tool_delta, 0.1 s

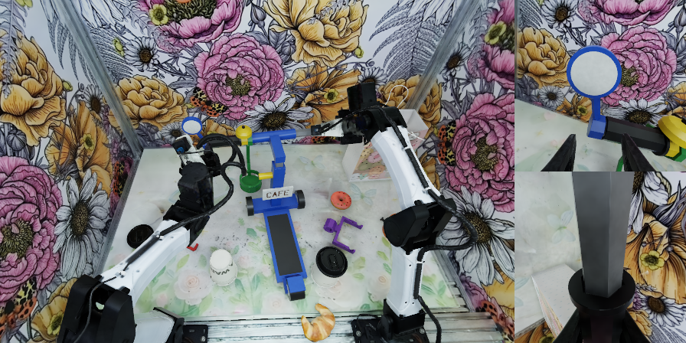R 272 567 653, -4 71 70, -10 -70 71, 32. L -159 538 529, -13 1 99, 93 -35 13, 44. Camera 860, 0 77 64, 100 0 0

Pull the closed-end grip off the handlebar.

R479501502499499500487 L500500500500500500499
